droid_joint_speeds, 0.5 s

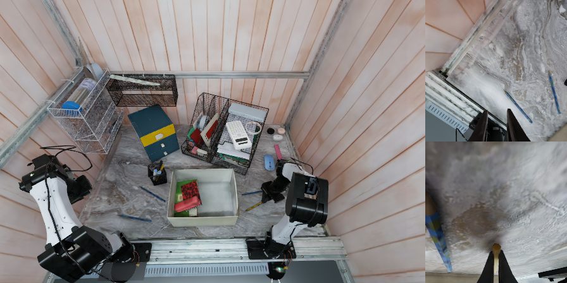R joints -16 96 52 -60 -14 48, 208 -320 15, -17 31 -93, -90 -43 2, 6. L joints 41 69 73 -79 1 1, 176 452 202, 20 16 -97, 64 -77 1, 22. Camera -120 -55 886, 63 -1 -77, -2 -100 0

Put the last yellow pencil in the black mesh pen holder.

[0.20, -0.48, 0.22, -0.31, 0.27, 0.26, 1.00, 0.00, 0.00, 0.00, 0.00, 0.00, 0.00, 0.77]
